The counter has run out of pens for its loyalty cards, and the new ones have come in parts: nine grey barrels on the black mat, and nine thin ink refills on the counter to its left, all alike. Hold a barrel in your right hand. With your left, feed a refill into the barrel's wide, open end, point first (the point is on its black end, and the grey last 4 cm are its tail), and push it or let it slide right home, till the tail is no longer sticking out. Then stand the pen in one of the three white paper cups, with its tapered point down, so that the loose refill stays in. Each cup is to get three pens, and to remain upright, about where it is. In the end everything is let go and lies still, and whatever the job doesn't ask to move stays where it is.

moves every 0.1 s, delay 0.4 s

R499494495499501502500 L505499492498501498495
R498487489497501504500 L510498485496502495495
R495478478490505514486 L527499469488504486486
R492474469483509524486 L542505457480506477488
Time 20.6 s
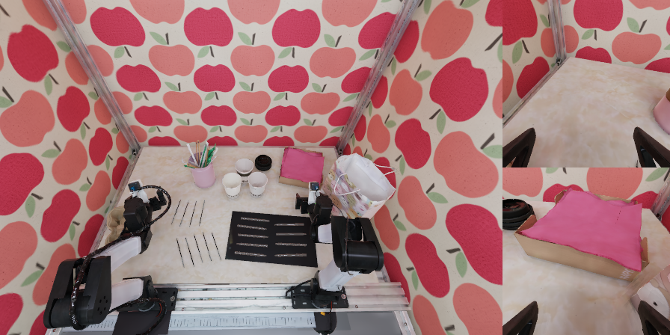C551 R565711381500539592600495502094 L393691373475526593596496527093

R489484461472516535483 L559517447468507471484
R485496458462521544490 L567527443459507468490
R481515454453527548485 L572541440452508473486
R480527450448531548489 L570549436449507478490
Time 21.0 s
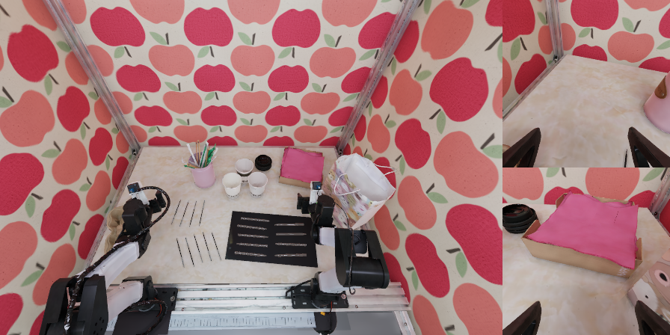C551 R565705378500542591600501500084 L398689368479530593597491524080

R480534449447537545484 L568548437449505486486
R481536451447541541490 L566542440452502492490
R483537455448546535485 L564538444454497500485
R484535460449549530490 L562536446457493505489
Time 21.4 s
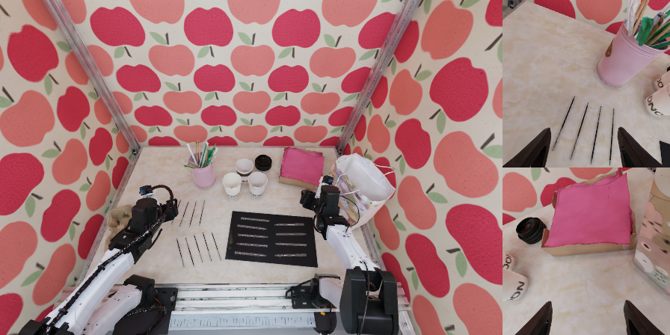C551 R562697370496563578591535477064 L422690355505558581594470516061

R487535466452550522486 L553539452462487511483
R490534471455549517491 L544542456467483516488
R492528475464540511491 L525537465476483515488
R494521480472532507495 L510529473484485513493
